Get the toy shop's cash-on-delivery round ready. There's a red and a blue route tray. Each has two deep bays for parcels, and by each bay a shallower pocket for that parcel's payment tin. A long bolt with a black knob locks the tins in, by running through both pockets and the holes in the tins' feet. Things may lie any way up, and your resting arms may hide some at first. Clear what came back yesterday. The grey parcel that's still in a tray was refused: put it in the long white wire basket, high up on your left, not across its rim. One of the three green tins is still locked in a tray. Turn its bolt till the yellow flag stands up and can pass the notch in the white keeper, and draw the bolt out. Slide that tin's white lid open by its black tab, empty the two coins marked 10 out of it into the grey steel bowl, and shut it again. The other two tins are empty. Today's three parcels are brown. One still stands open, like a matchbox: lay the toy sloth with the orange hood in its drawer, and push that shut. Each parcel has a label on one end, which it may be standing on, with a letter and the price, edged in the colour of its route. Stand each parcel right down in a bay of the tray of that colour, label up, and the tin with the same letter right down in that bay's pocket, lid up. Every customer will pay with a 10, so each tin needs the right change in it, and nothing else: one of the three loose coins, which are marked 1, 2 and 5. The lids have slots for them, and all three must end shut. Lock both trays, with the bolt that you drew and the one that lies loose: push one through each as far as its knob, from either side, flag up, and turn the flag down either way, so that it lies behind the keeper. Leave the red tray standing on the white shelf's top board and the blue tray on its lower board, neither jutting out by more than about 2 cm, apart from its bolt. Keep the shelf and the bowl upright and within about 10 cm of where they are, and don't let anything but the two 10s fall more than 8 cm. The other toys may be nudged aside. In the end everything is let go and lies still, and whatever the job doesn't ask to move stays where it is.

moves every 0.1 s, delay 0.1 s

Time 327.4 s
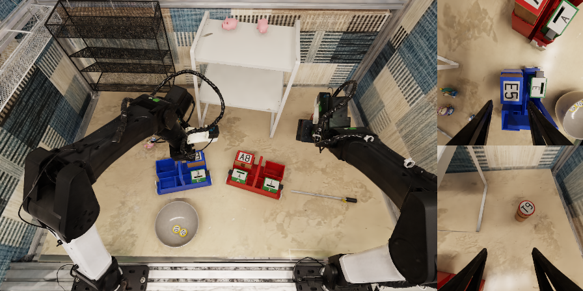C559 R580657365512579560599498483072 L477658339525596509521504402052

R527518527484509506500 L500502499
R519512520489506504500
R508510503491503503500 L501502501
R502509494493501502500 L501501501
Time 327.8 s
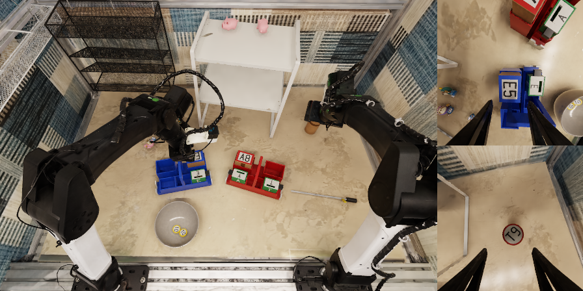C559 R588659377513584553597500476072 L477658338525596508520503402052

R501510487493501502500 L501502501
R501510486493501502500 L501502501
R502510487494501502500
R502509488494501502500
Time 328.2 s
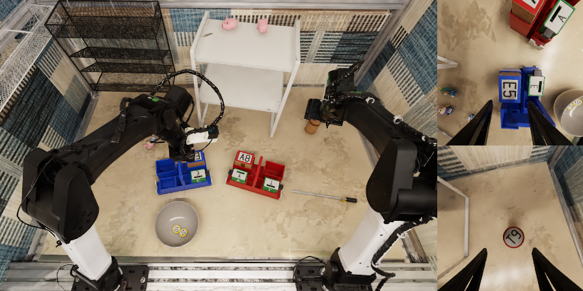C559 R588659377512585552597501476072 L477658338525596508520503402052

R502508490495501501500
R501506492496501501500
R500505495
R500503497
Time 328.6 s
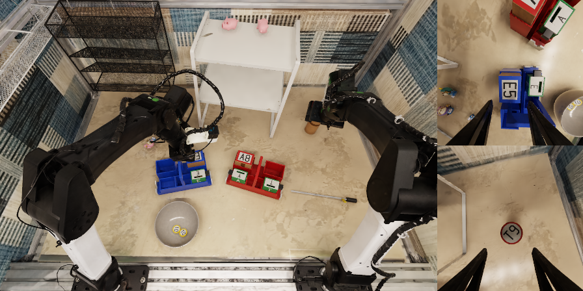C559 R588661375512587548597501475072 L477658338526596509520503402052

R500502498
R500502499
hold
hold
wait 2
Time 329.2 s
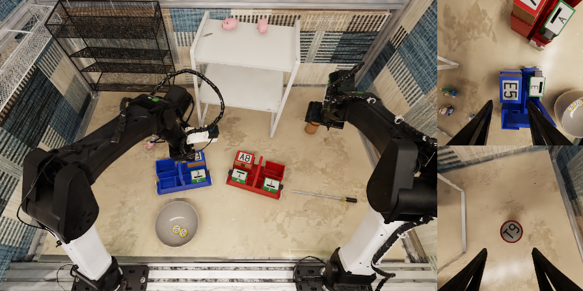C559 R588661374512587548597501475072 L477658339526596509520504402052

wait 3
R500501503501500499500
R500502506502500499500
R500507510
R500513513503500499500
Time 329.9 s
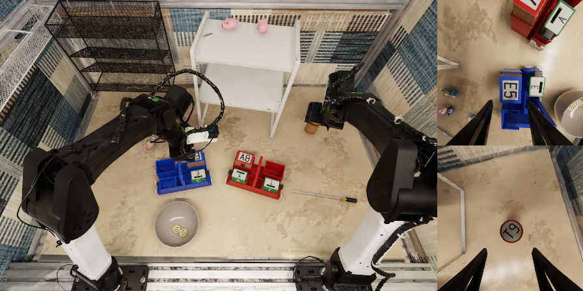C559 R588662375512587548597501475072 L477658339526596509520504402052

R501518514
R501517513
R501513513
R501507511
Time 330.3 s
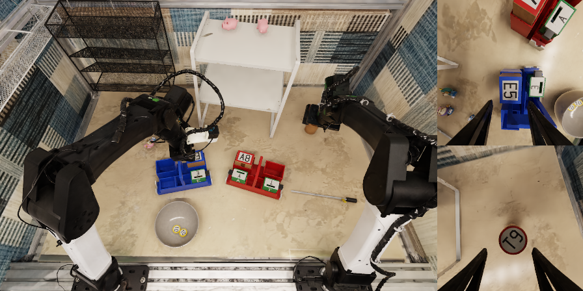C559 R588668377512587548597501475072 L477658339526596509520503402052

R502506509
R502505508
R502507508
R502509507500500499500
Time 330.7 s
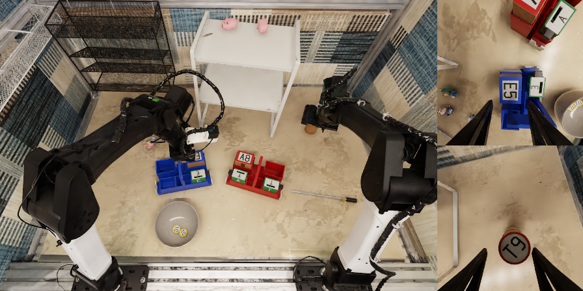C559 R588670379512586549597501475072 L477658339526596509520503402052

R502509505
R502507505
R503501505
R502498506
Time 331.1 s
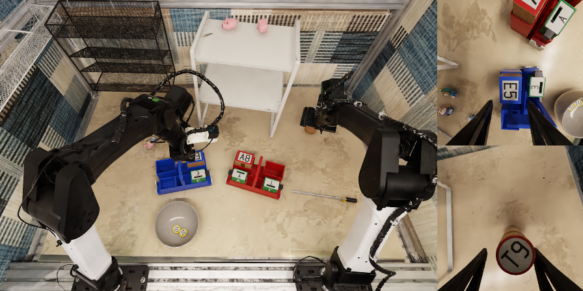C559 R588673379512587547597501475072 L477658339526596509520503402052

R502498505
R502498505
R502498505
R502499504
R502498504
R501498503
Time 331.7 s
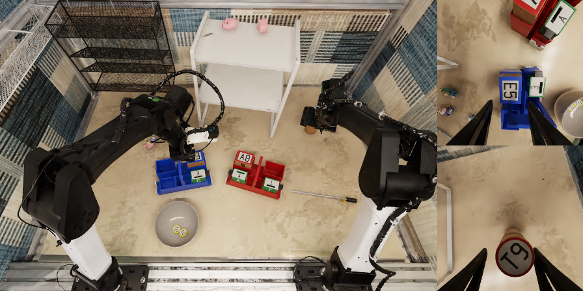C559 R588673380512587548597501475072 L477658339526596509520503402052

R501498503
R501499502
R501498502
R501497502
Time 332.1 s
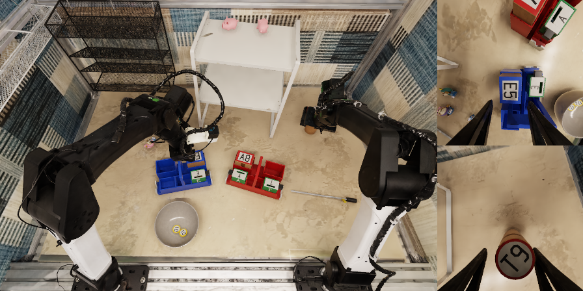C559 R589673380512587548597501475072 L477658339526596509520503402052

R501497502
R501497502
R500498502
R500498501
hold
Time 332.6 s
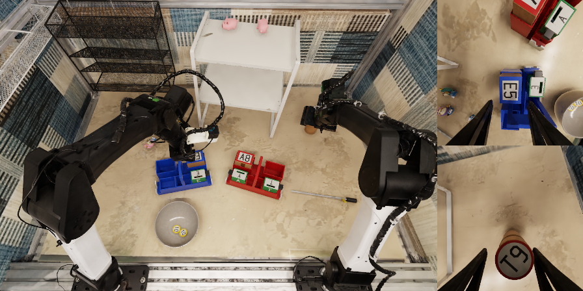C559 R589673380512586549597501474072 L477658339526596509520503402052

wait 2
R499497495499500500500
R498493491498500500500
R497484485
R496474479497500500500
R495464480500500500500
R494456482502500500500
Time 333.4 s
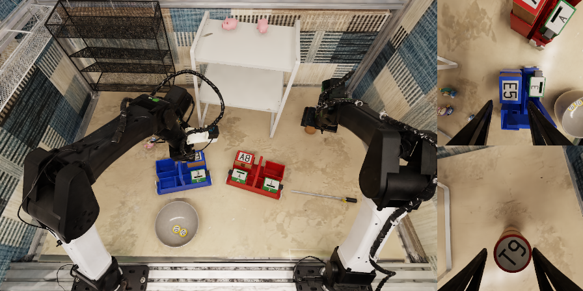C559 R589671378513588546597500474072 L477658339526596509520503402052

R495466486
R496480489
R496490491
R496492492
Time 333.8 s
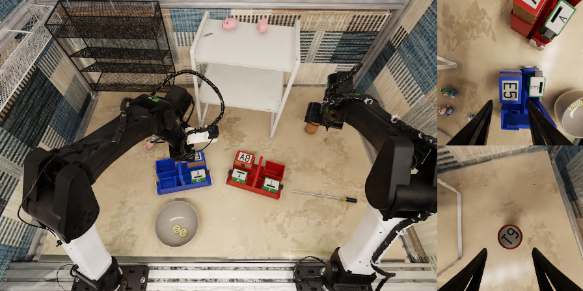C559 R589664376513587548597500474072 L477658339526596509520503402052

R496492493
R496491494
R496491495
R496492496
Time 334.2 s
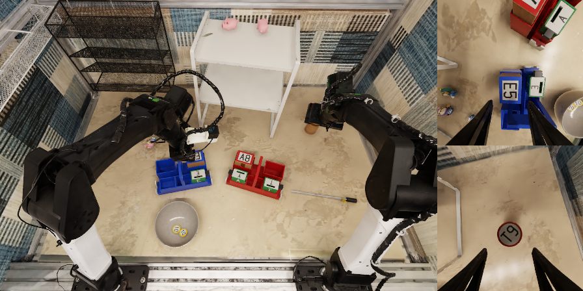C559 R589662375513587548597499475072 L477658339526596509520503402052

R498496497
R499501498
R500505498
R500505498
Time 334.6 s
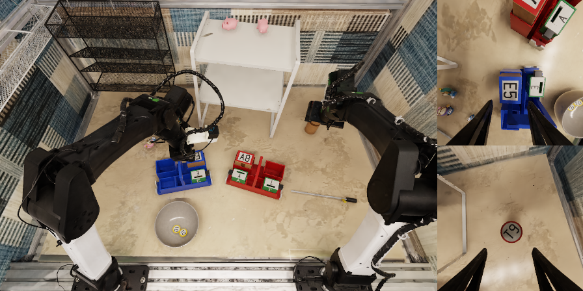C559 R588660375513586549597500475072 L477658339526596509520503402052

R500505498
R500504499
R500503500
R500502500
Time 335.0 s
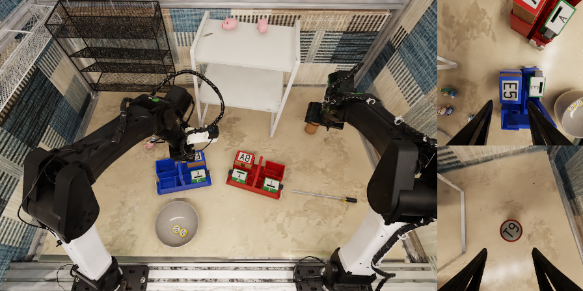C559 R588661374513587548597500474072 L477658339526596509520503402052

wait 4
R500502503501500500500
R500504506502500500500
R500509511
R500514515503499500500
R501521516
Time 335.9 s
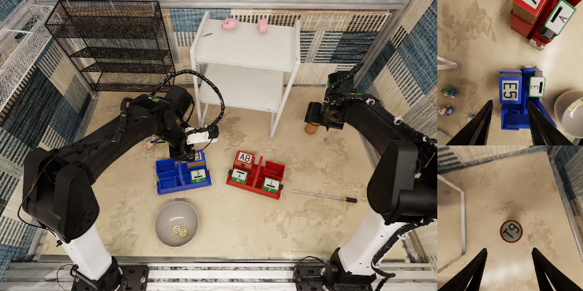C559 R588661375513586550597500474072 L477658339526596509520503402052

R502524516
R502523513
R502517511
R502514509
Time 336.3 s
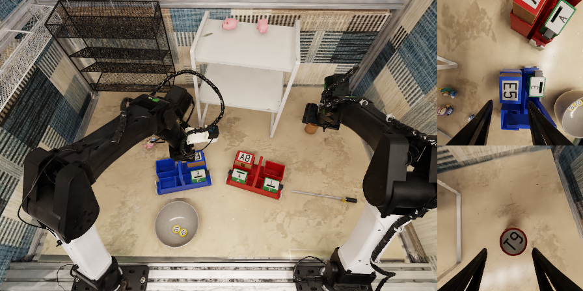C559 R588667378513586550597500474072 L477658339526596509520503402052

R502513508
R502515508500499500500
R502517507
R502516506
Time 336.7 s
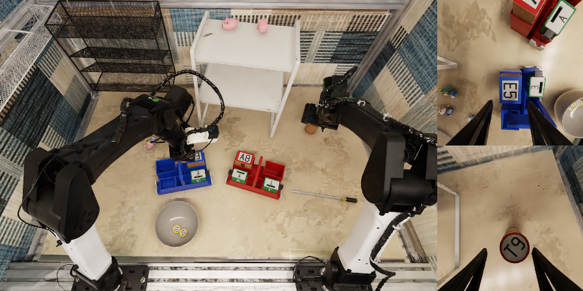C559 R588669379513585550597501474072 L477658339526596509520503402052

R501514505499499501500
R501512505499499501500
R501510505
R501509505
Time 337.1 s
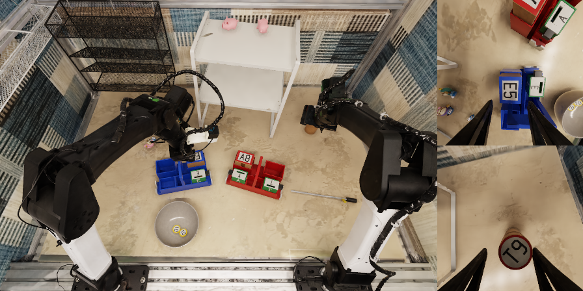C559 R588671380513586549597500474072 L477658339526596509520503402052

R501507505
R501506505
R501506505
R501504505
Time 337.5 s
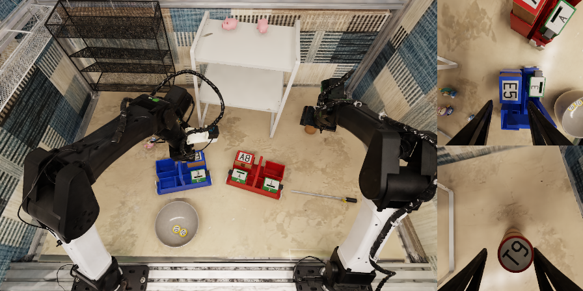C559 R588673380513586549597500474072 L477658339526596509520503402052

R501501505
R501497505
R500495505
R500496503
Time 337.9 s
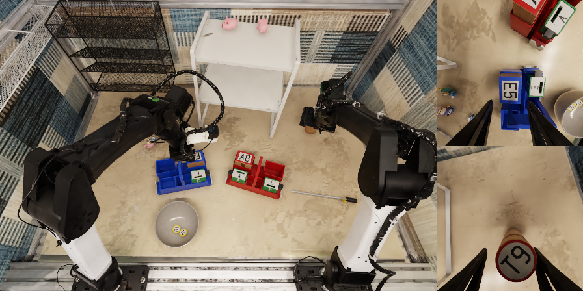C559 R588673381512586549597501475072 L477658339526596509520503402052

R500498501
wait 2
R499497495499501500500
R499493491498501500500
R497484485
R496474479497501500500
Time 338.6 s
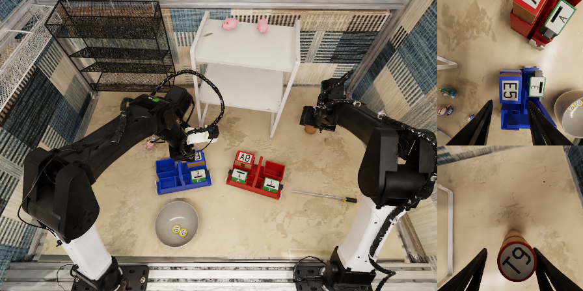C559 R588673380511587548597501475072 L477658339526596509520503402052

R495464479500501500500
R495457481502501499500
R496467486
R497482487
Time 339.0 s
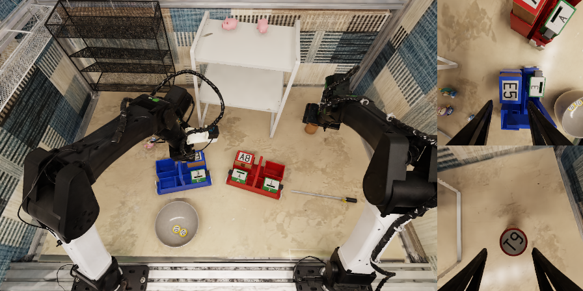C559 R588663377512586550597501475072 L477658339526596509520503402052

R497493489
R497495490
R498495491
R498494492
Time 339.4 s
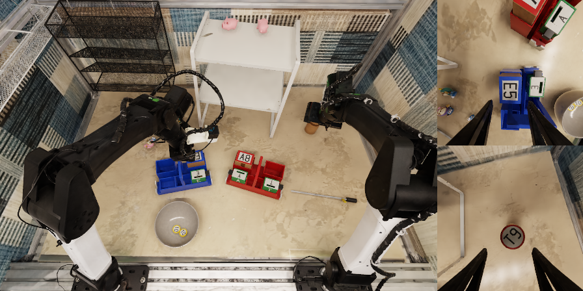C559 R588663376512586549597501475072 L477658339526596509520503402052

R498494493
R499494494
R500498496
R501502497
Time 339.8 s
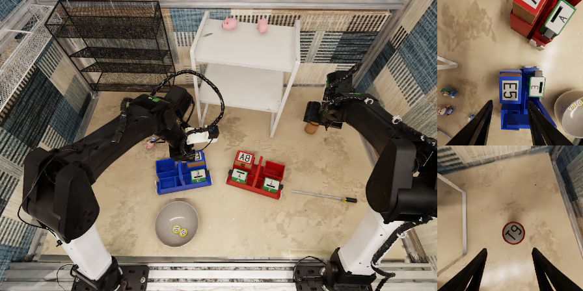C559 R587661375513586550597501475072 L477658339526596509520503402052

R501504498
R500503499
hold
hold
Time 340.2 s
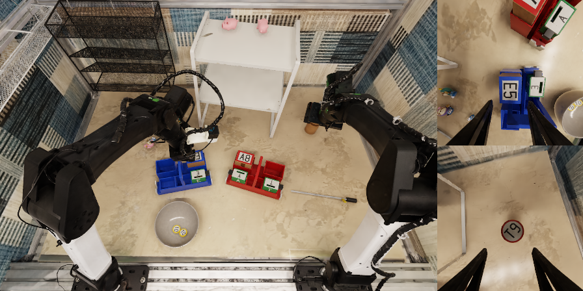C559 R587661374513586549597500474072 L477658339526596509520503402052

hold
R500502503501499500500
R501504505
R502510509502499501500
R503515513
R503521515
R502527515
R503528513
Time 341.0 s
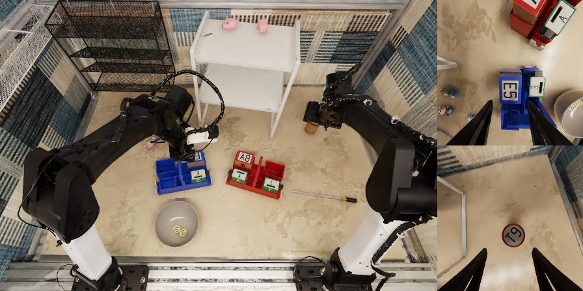C559 R587664377513585550597501474072 L477658339526596509520503402052

R503522511
R503518510
R503517509
R503519509
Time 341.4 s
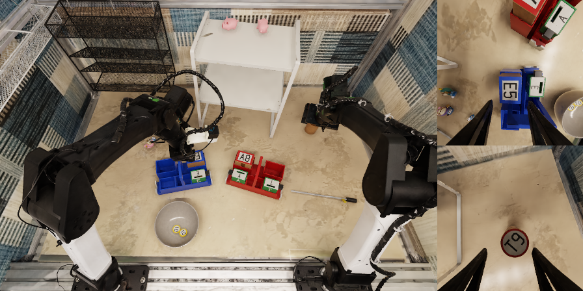C559 R588667379513585551597501474072 L477658339526596509520503402052

R503521508
R502519506
R502518505498499501500
R502518504
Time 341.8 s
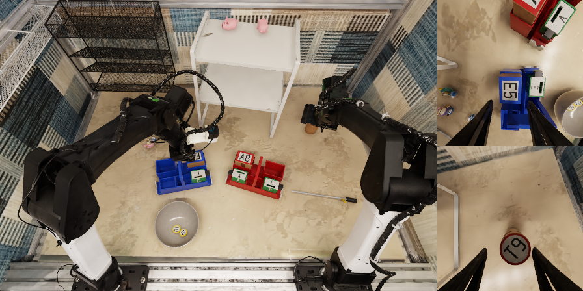C559 R588669380513585551596501474072 L477658339526596509520503402052

R502517504
R502515504
R502512505
R502512505
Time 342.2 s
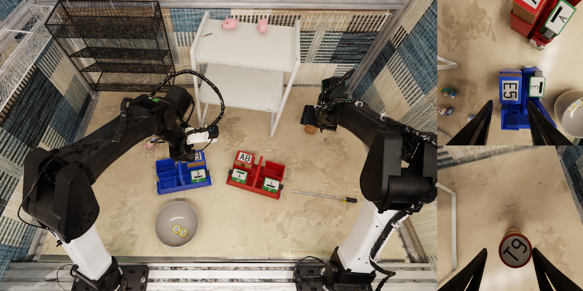C559 R588670379513586550596501474072 L477659339526596509520503402052

R502512505
R502512505
R501510504
R501504504
R500498504
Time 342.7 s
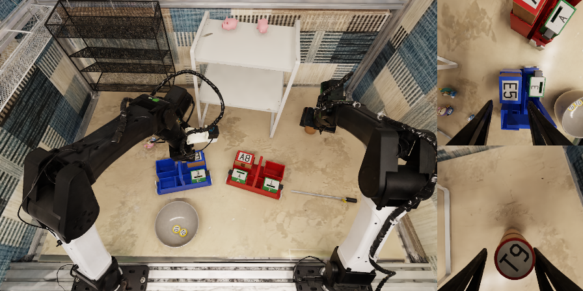C559 R589674380512587548596501474072 L477659339526596508520503402052

R499496503
R500496502
R500497502
R500497502
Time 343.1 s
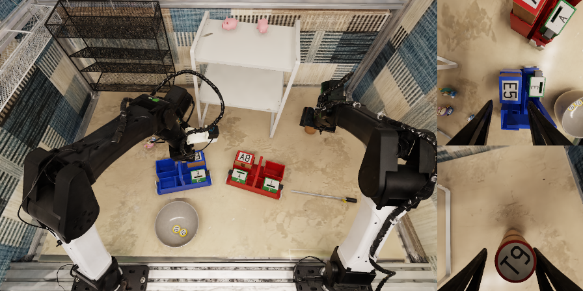C559 R588674380512586549597501475072 L477659339526596508520503402052

R500497501
hold
hold
hold
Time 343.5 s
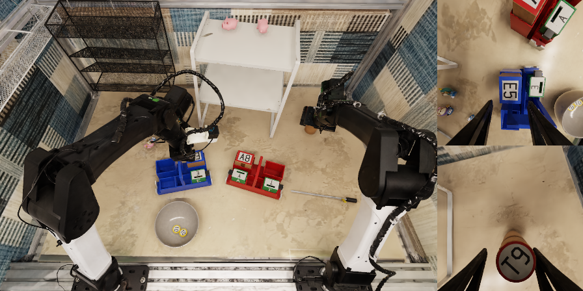C559 R588673381512586550597501475072 L477659339526596508520503402052

R500500499499500500462
R500500499499500500462
R500500499499500500481
R500501499499500500492
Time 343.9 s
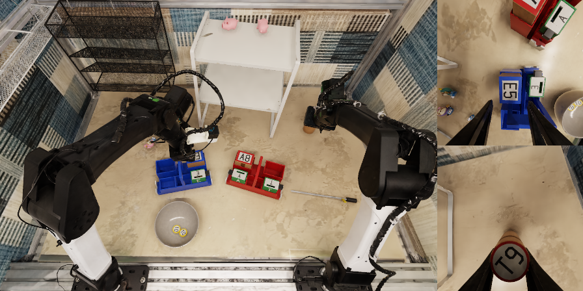C559 R589673381512586550597501475043 L477659339526596508520503402052

R500496497499499500492
R499491496498499499492
R492477488500497498490
R485464482503495498490
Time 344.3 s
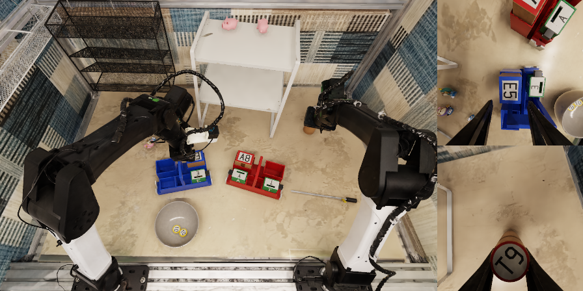C559 R588673380512587548597501475043 L477659339526596508520503402052

R472452467506491496490
R460445454509487495490
R450450444510485494490
R450459441510485494490
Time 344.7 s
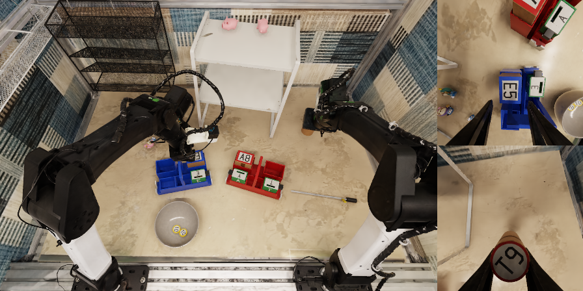C559 R580661370509585553599499485043 L477659339526596508520503402052

R452472441510486494490
R454479442511487493490
R454487443511487494490
R453491444512488495490
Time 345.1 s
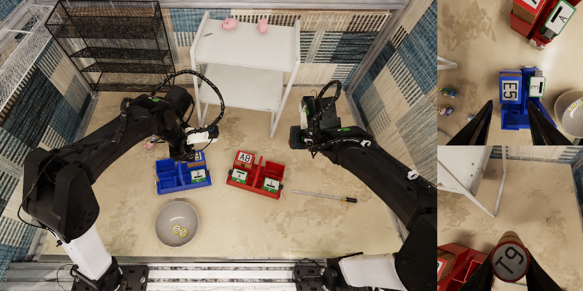C559 R559652346501580561600494507043 L477659339526596508520503402052

R460499453511490496490
R466506461510492498490
R482509477507497499490
R493510488505500500490
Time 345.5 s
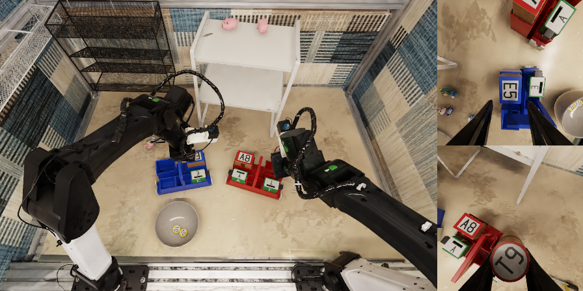C559 R545655330493576564597489523043 L477659339526596508520503402052

R500503498505503501490
R502499501505503501490
R502496502505503501490
R502496501504503501490
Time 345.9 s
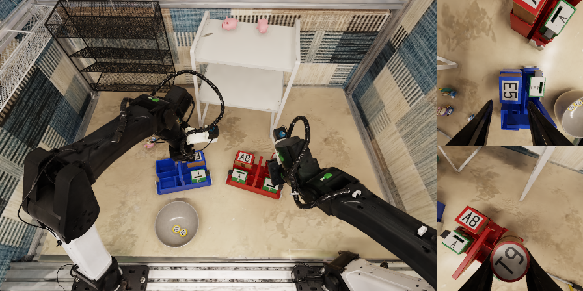C559 R545656330493576565597489523043 L477659339526596508520503402052

R502497501504503501490
R502497500504503501490
R502498500503502501490
R502498500
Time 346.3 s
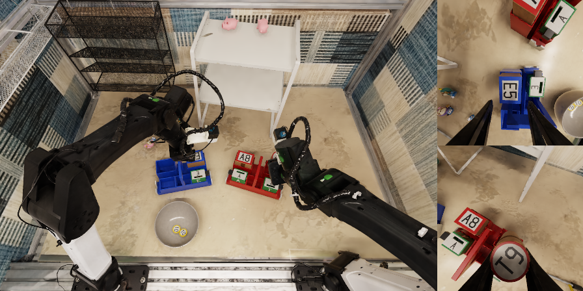C559 R545656330494575566597489522043 L477659339526596508520503402052

hold
hold
hold
hold
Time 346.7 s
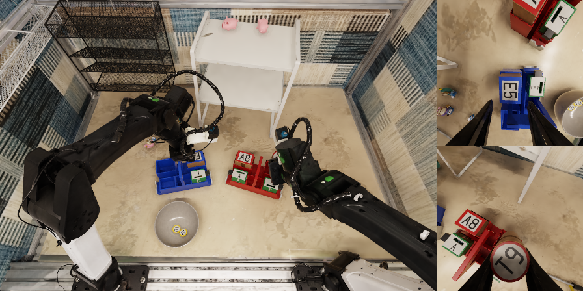C559 R545655330494573568597489521043 L477659339526596508520503402052

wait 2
R500501501
R499502501501501501490
R499505502
R499508502
R498509502
